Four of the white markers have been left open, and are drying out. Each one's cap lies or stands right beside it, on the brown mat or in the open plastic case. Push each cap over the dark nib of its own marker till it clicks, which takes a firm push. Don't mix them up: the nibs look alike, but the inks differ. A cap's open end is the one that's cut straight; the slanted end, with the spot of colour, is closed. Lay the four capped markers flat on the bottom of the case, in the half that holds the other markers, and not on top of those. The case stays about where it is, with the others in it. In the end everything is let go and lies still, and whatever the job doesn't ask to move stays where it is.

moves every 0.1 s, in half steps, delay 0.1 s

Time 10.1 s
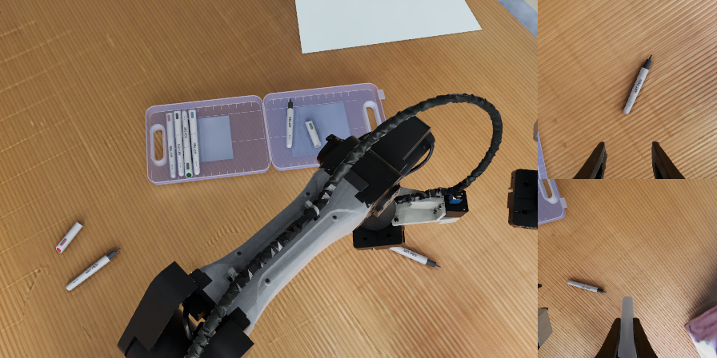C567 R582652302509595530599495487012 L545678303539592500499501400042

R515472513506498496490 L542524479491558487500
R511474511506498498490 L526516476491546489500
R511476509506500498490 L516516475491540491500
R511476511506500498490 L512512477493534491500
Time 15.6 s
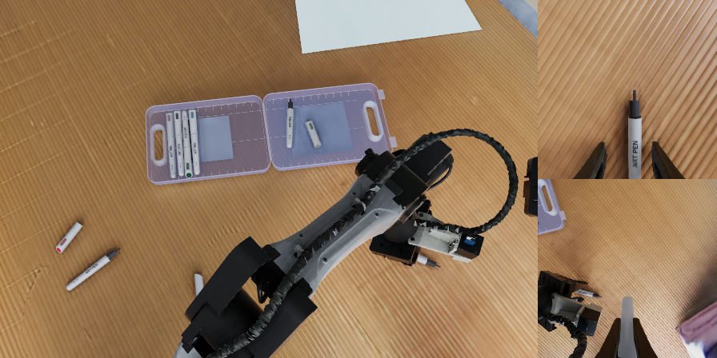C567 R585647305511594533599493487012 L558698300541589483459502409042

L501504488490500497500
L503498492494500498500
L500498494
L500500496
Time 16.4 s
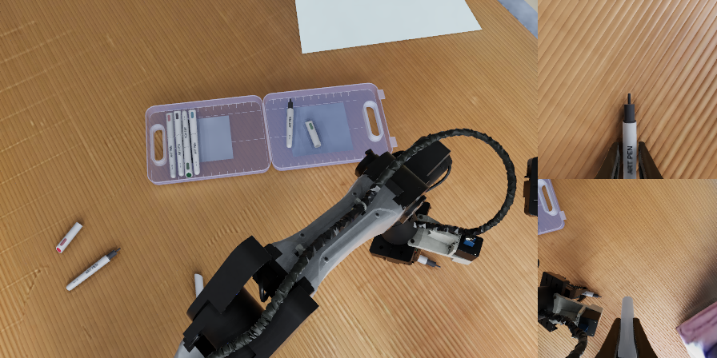C567 R585647305511594533599493487012 L559699299542589480458499409019

L500500498498500500489
L500500498498500500489
L500500498498500500489
hold
hold
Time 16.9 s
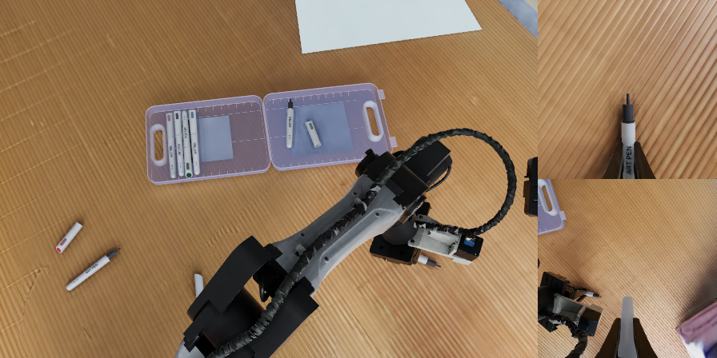C567 R585647305511594533599493487012 L559699299542589480458499409011

R488506499497492508490 L500480500
R476512500495486516490 L498458500
R458520501490476527490 L486438505501492490490
R444528502485468535490 L469426508501484482490
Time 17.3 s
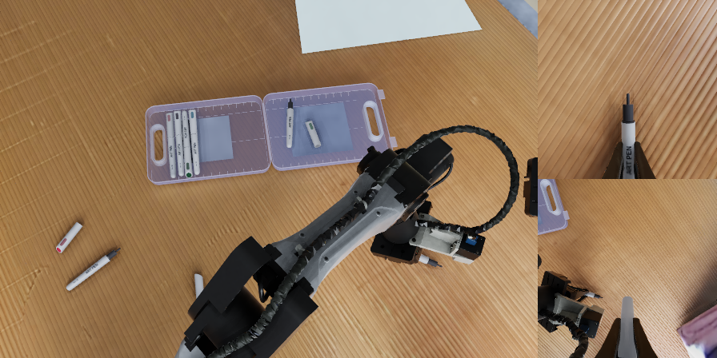C567 R585647305509594534599494489012 L559697298541589479458498409011

R434538499485464543490 L447428510504480478490
R428540494484462547490 L443414530510480471490
R422538492486464549490 L445416542517480467490
R418538491486464551490 L445430542517484469490
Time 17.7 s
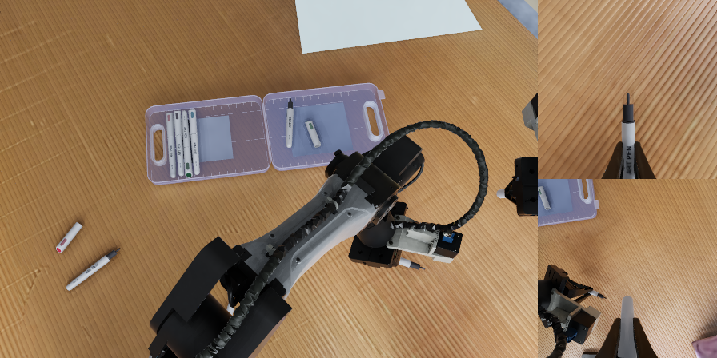C567 R578651307487595529599512505012 L549693297547586479466495406011

R417540489486464555490 L443448534514486473490
R415544487485466557490 L441454531514488475490
R413544485487468559490 L439456529516490475490
R413540485489470561490 L437454531518492475490
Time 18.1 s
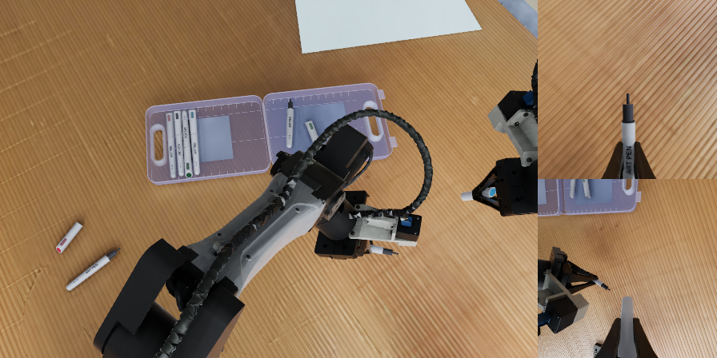C567 R568655308463590522592533520012 L537690300555582484475498403011

R413534487491474561490 L437454531520494476490
R411532489493476564490 L435456531522494476490
R411530489495478566490 L434460527522494478490
R412526491497482566490 L434462525522494478490
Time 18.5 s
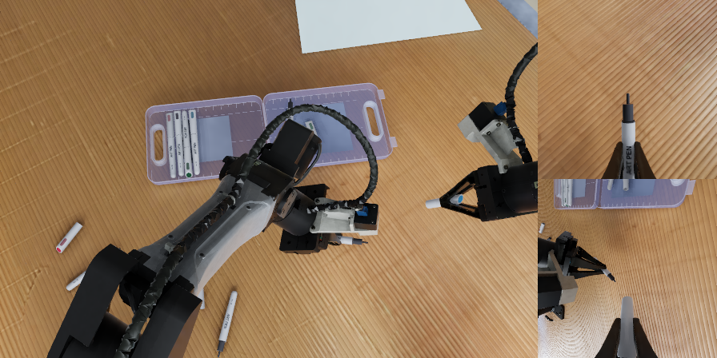C567 R559661307440579514579555528012 L525689303562577490482501402011

R410522495501486566490 L434462527524494478490
R412518497503488566490 L434464527524494478490
R432508497502492552490 L456466521522498482490
R444502498500496544490 L462464519524498482490
